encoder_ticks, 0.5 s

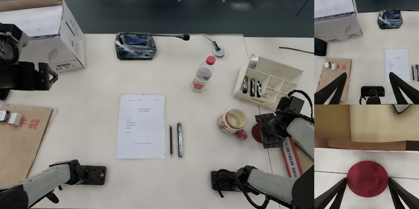R joints -27 85 37 -34 13 56, 198 -452 14, 3 -26 -97, -99 -10 0, 89. L joints 12 77 99 -84 5 11, 273 352 322, 48 1 -88, 0 -100 -1, 94. Camera 54 2 728, 34 2 -94, 4 -100 0
1741,3015,2470,1664,2192,2686,89,2181,2919,3176,1089,2107,2171,94

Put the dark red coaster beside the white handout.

1739,2956,2545,1521,2186,2685,48,2181,2919,3176,1089,2107,2171,94
